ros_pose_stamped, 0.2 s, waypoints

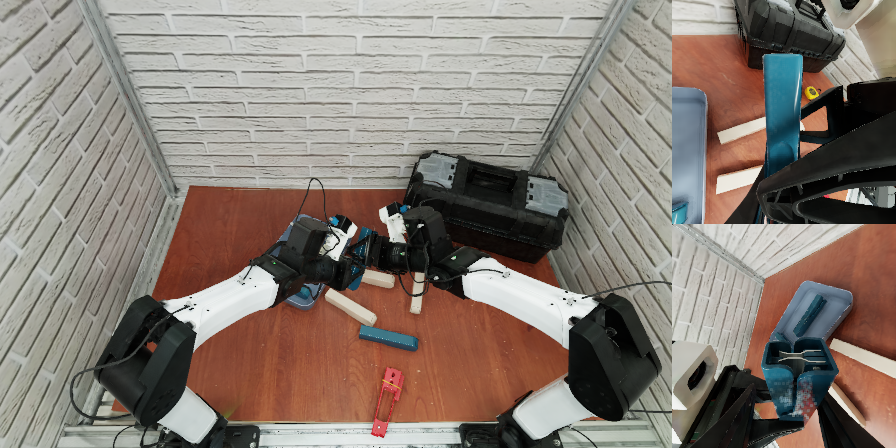R 341 -9 204, 45 72 -53, 24 -67 -70, 59. L 319 4 178, 39 -72 -58, -62 -67 41, 25. Camera -137 61 877, 64 -2 -77, -1 -100 1
right_pose: {position: {x: 0.3413, y: -0.0088, z: 0.2043}, orientation: {x: -0.874, y: -0.015, z: -0.265, w: 0.406}}
right_gripper: {position: 0.0587}
left_pose: {position: {x: 0.3193, y: 0.0043, z: 0.1776}, orientation: {x: 0.855, y: -0.240, z: 0.319, w: 0.331}}
left_gripper: {position: 0.0248}

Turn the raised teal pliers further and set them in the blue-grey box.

right_pose: {position: {x: 0.3033, y: -0.0442, z: 0.2032}, orientation: {x: -0.898, y: -0.076, z: -0.223, w: 0.371}}
right_gripper: {position: 0.0595}
left_pose: {position: {x: 0.3293, y: 0.0302, z: 0.1590}, orientation: {x: 0.867, y: -0.250, z: 0.295, w: 0.315}}
left_gripper: {position: 0.0000}
